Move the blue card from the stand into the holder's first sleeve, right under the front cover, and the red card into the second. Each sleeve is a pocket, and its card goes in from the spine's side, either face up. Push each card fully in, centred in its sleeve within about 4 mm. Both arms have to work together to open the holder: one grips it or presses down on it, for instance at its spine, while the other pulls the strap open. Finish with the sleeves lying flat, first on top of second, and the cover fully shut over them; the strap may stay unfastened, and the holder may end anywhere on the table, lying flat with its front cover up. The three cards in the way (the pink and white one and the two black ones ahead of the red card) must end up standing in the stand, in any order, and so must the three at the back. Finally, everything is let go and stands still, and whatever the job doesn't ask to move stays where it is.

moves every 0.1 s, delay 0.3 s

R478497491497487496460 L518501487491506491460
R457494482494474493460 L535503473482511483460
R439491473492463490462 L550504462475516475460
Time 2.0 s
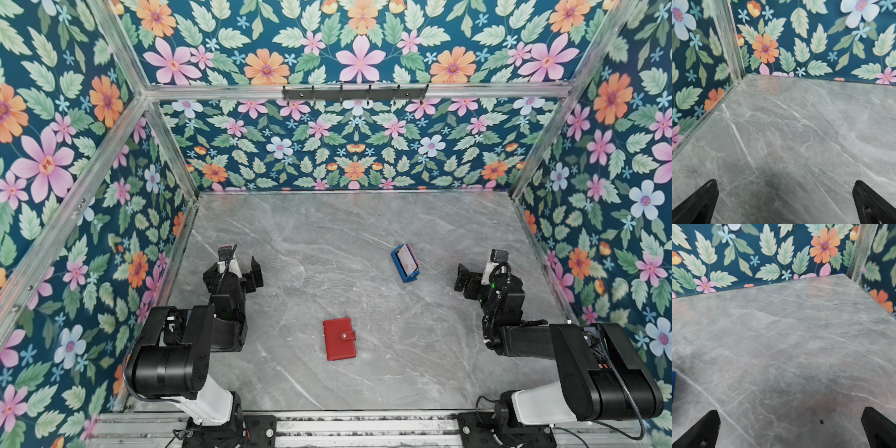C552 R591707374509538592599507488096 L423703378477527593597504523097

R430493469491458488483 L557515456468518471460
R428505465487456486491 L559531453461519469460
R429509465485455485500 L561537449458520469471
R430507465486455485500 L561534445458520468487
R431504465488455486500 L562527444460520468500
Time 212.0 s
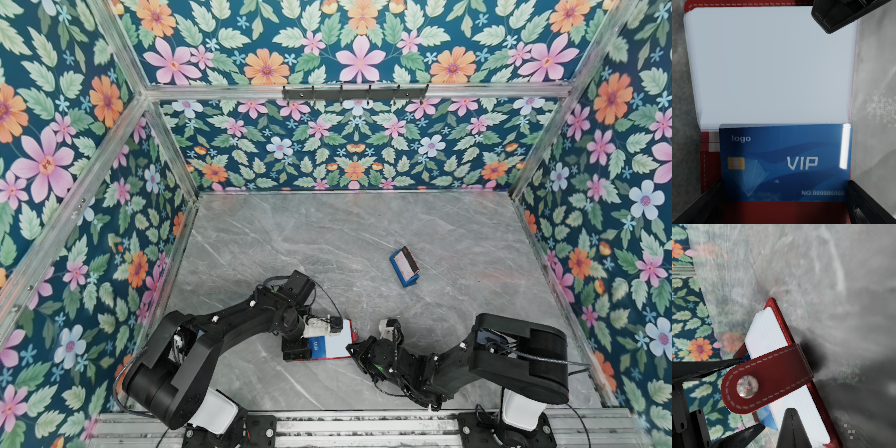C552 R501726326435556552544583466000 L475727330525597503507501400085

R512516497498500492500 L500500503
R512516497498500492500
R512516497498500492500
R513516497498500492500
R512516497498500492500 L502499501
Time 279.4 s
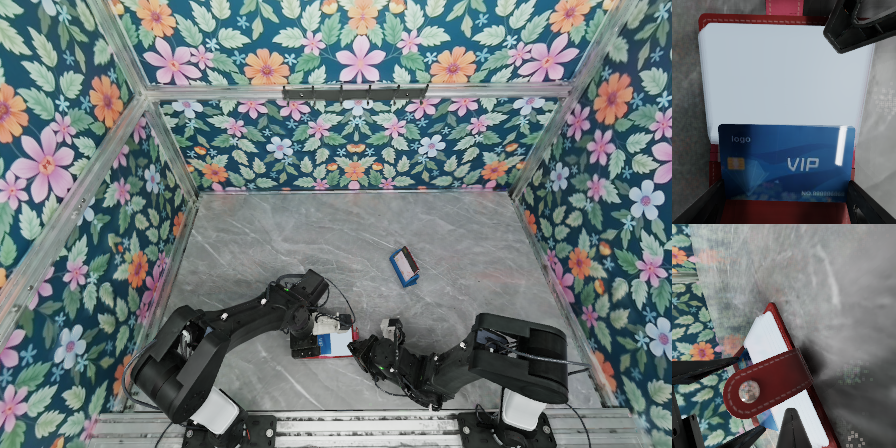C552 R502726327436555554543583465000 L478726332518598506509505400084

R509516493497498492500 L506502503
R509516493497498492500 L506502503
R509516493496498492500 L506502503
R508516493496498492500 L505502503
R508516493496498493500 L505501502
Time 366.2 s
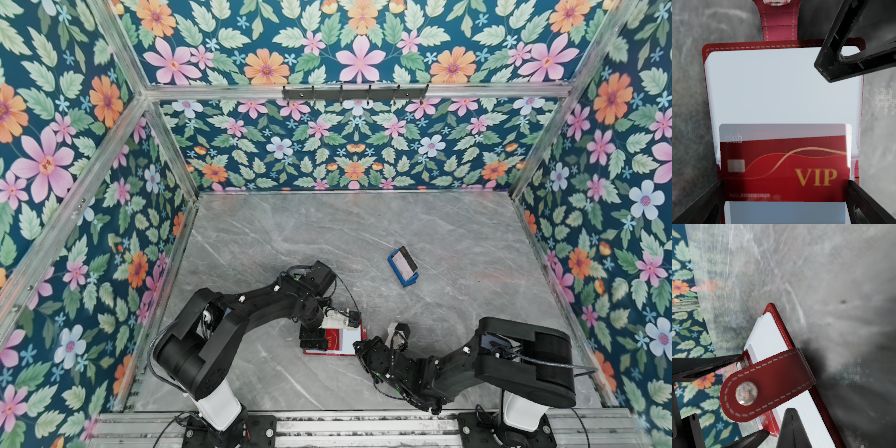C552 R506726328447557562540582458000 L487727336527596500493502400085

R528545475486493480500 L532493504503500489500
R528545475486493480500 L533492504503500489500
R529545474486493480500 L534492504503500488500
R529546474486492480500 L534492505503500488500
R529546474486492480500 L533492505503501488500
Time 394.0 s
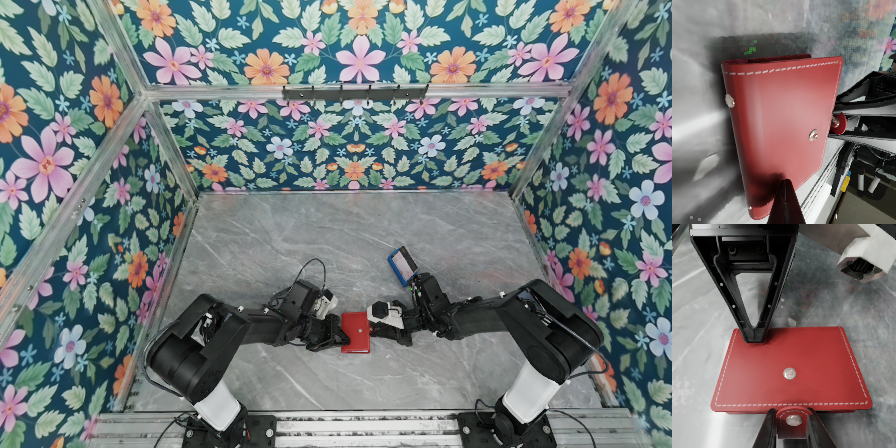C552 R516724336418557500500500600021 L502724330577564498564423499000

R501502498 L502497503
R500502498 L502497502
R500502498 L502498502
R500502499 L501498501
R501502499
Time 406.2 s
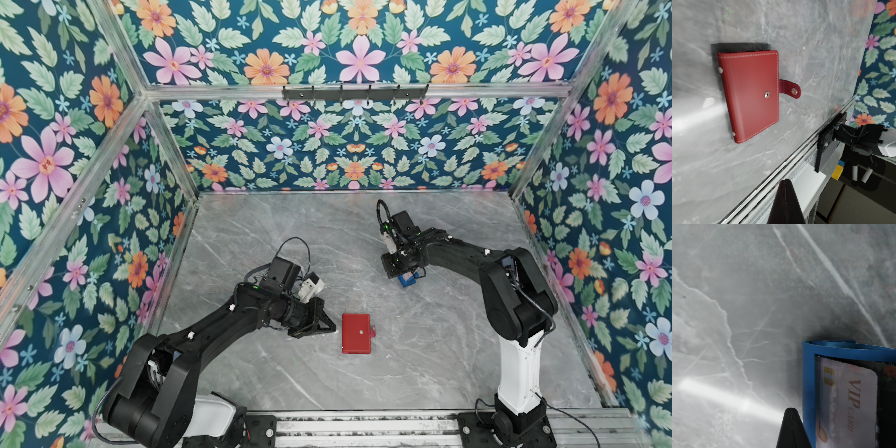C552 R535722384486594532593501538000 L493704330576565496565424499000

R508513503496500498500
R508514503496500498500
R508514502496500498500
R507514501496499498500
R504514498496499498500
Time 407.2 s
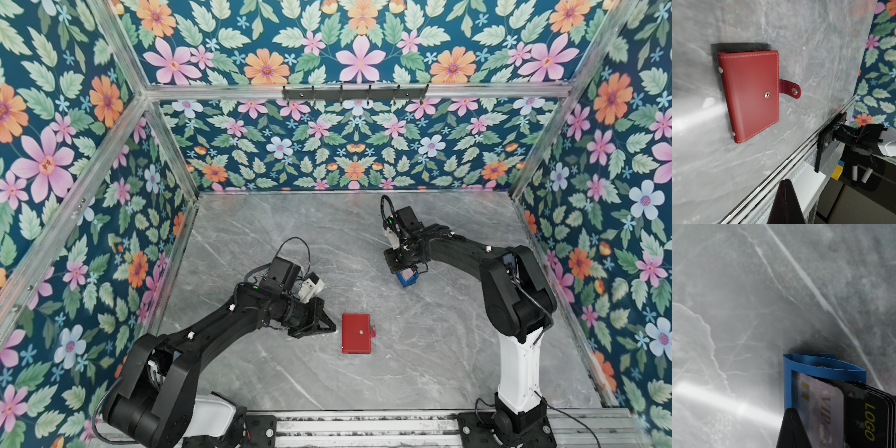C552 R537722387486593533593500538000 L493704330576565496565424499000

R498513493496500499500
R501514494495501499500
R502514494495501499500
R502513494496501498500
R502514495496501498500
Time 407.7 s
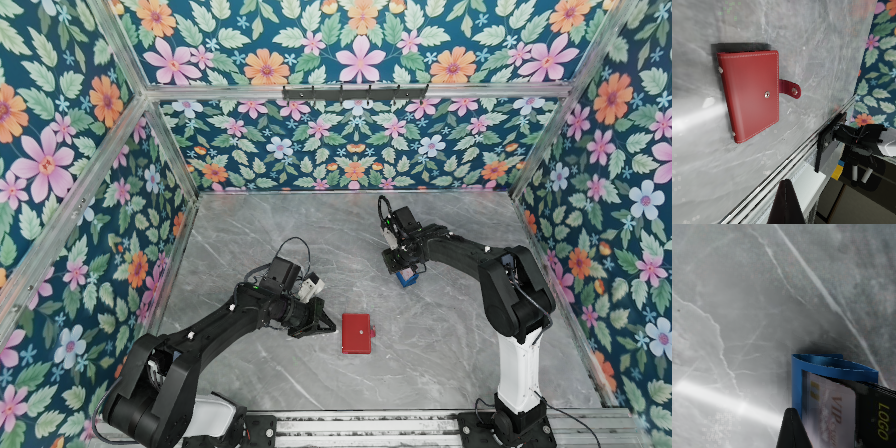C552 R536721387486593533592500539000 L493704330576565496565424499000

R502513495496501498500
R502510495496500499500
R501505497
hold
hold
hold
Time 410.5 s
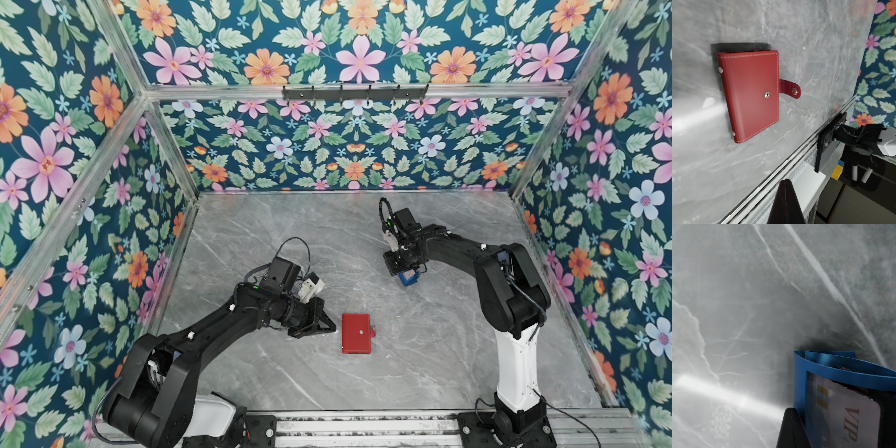C552 R537725387487595529592501539000 L493704330576565496565424499000

R502502502
R501501502
hold
hold
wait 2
R494496495
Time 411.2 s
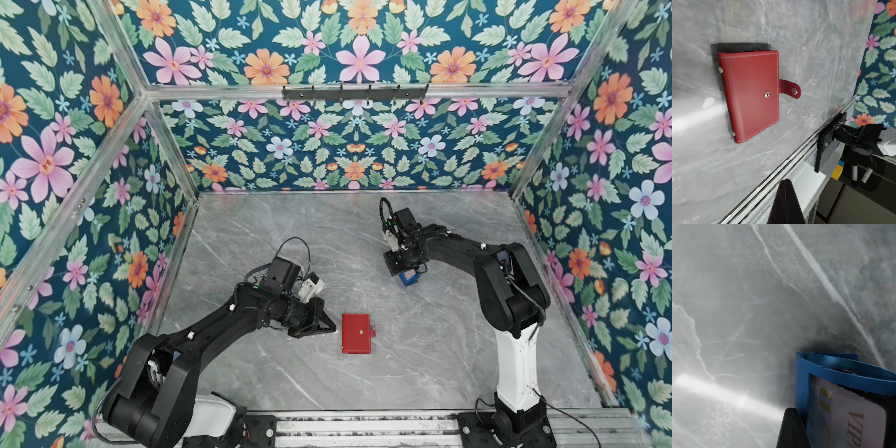C552 R538726387487595529592501539000 L493704330576565496565424499000

R488492490
R488480482
R488467473
R496455465
R504446460
R516455457501503499500
R524469455499503498500
R526483458498503498500
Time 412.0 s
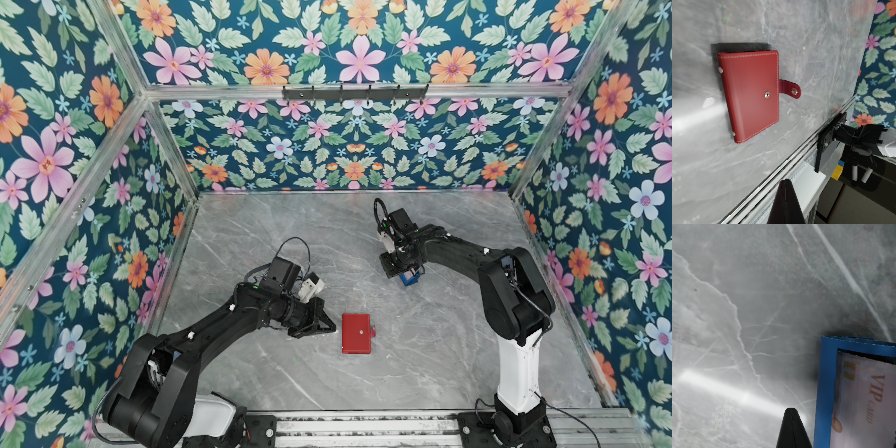C552 R534716380485594530591502541000 L493704330576565496565424499000

R528488459497502498500
R529488461
R528487463
R522489472
R518491476
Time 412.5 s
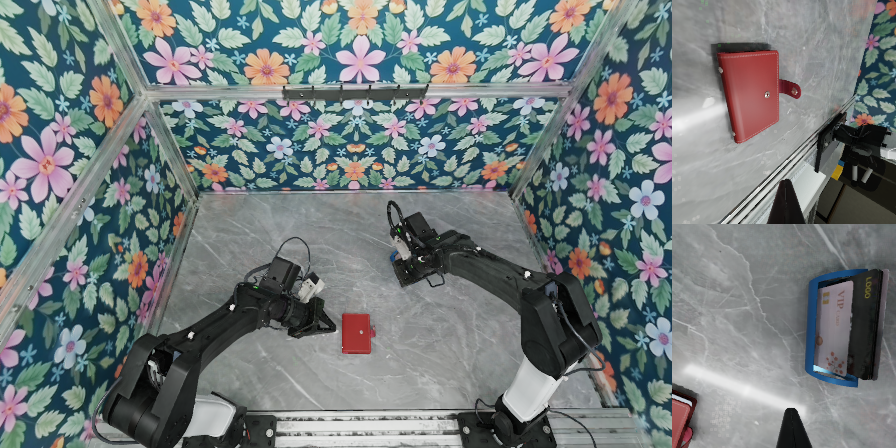C552 R541707367486594530592501540000 L493704330576565496565424499000

R516495477
R516497475
R515495478
R512494480
R511496482
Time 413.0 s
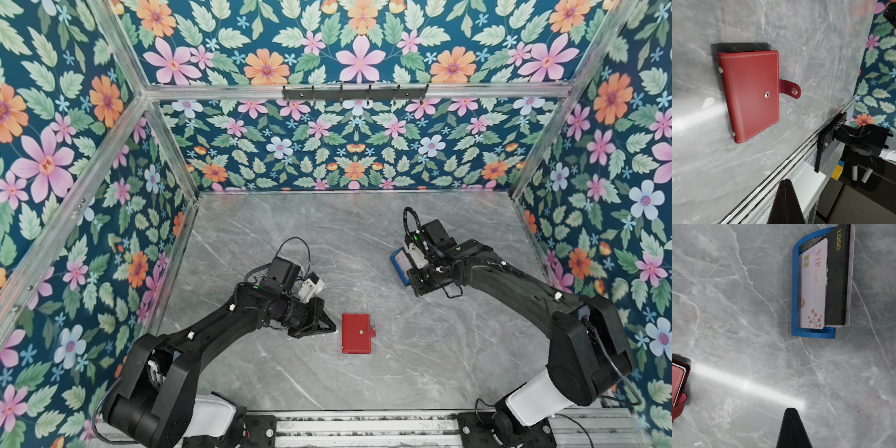C552 R548704360487594530593501538000 L493704330576565496565424499000

R510497482
R510498483
R510498483
R509498484
R506499486
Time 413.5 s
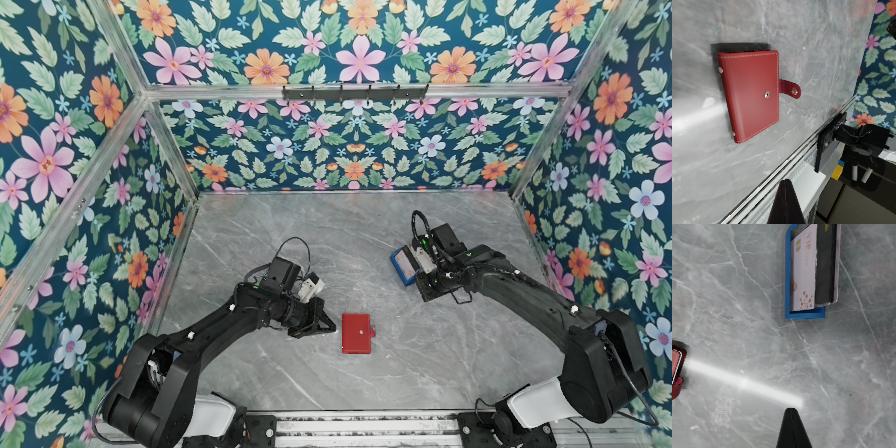C552 R551702356487594531592500538000 L493704330576565496565424499000

R504499488
R503500489
R503500489
R503500489
R503500491
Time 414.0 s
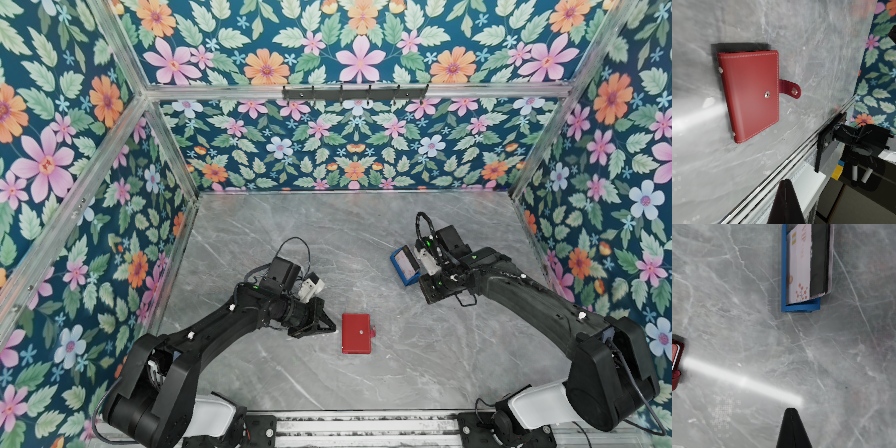C552 R553702355487594531593500538000 L493704330576565496565424499000

R501500495
R500500498
hold
hold
hold
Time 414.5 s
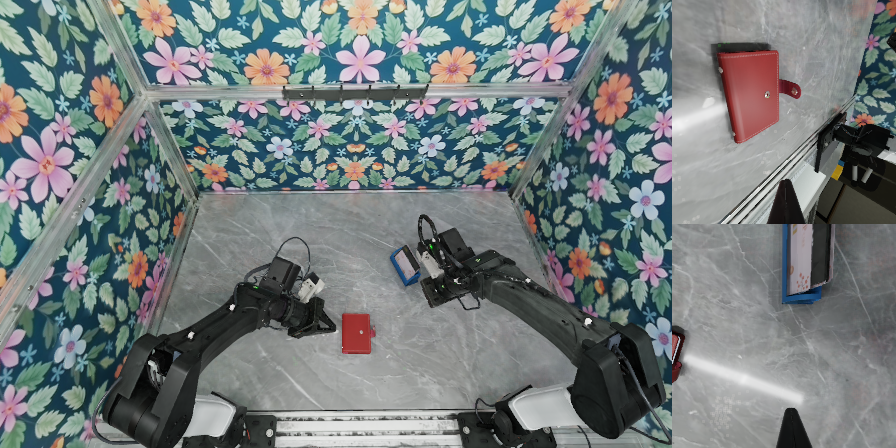C552 R554701352487595530592501538000 L493704330576565496565424499000

hold
hold
hold
hold
hold
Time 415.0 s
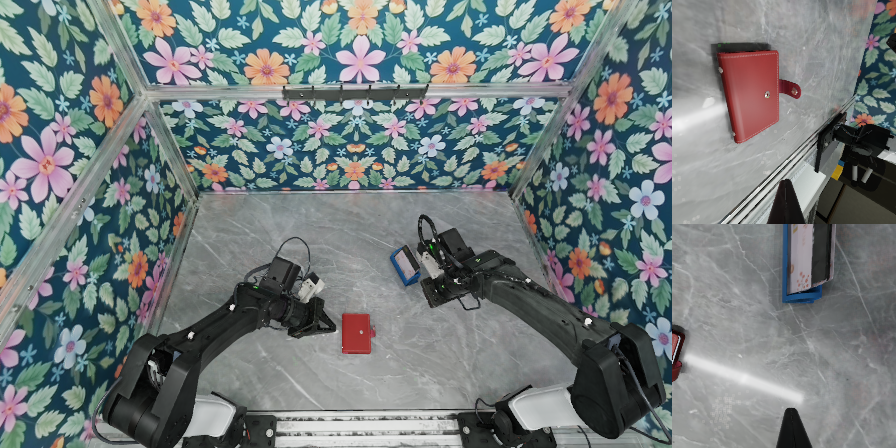C552 R554701352487595530592501538000 L493704330576565496565424499000

hold
hold
hold
hold
hold
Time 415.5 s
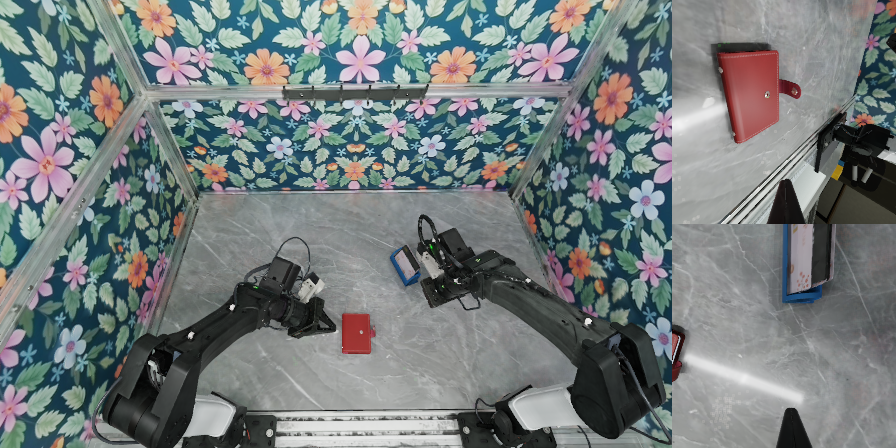C552 R554701352487595530592501538000 L493704330576565496565424499000

hold
hold
hold
hold
hold
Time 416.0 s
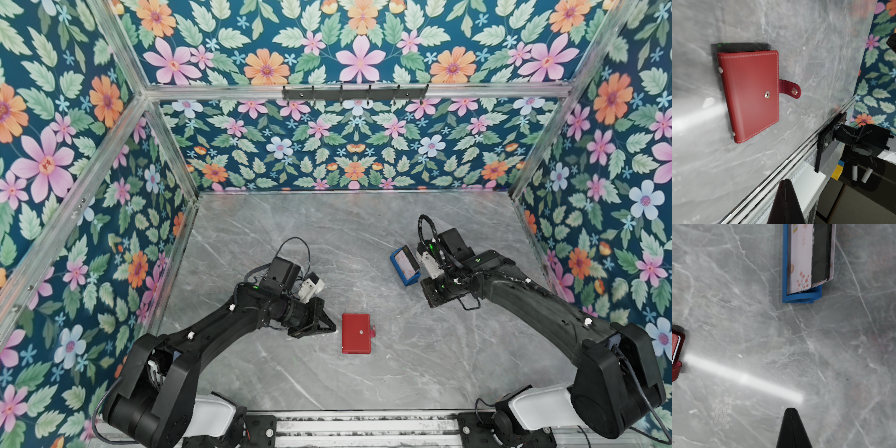C552 R554701352487595530592501538000 L493704330576565496565424499000

done
